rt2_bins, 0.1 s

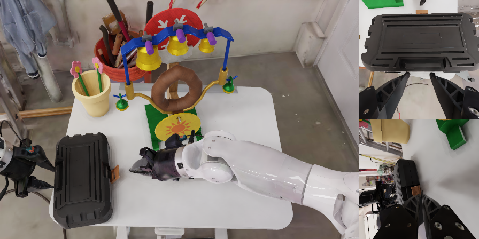R 394 83 51, 15 80 -58, -11 -56 -82, 0. L 369 297 45, 7 -42 -91, -99 -16 -1, 50. Camera 7 -15 868, 56 -3 -83, -1 -100 3

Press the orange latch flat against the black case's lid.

0 126 136 127 128 128 126 255 127 127 123 128 128 128 107
